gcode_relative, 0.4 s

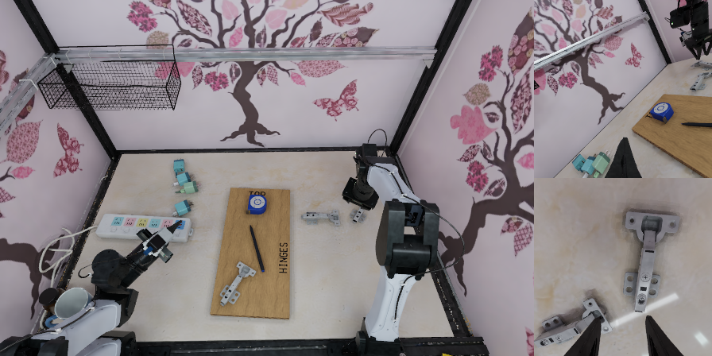R 429 -348 79, 21 -6 -98, -50 -86 -6, 42. L 286 182 207, 75 -65 9, -52 -68 -51, 0. Camera -118 -52 883, 63 0 -77, -2 -100 -1

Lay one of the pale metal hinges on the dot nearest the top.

T1 G91 G1 X2.0 Y-1.1 Z-11.7 A-0.4 B0.1 C0.2 S42.1
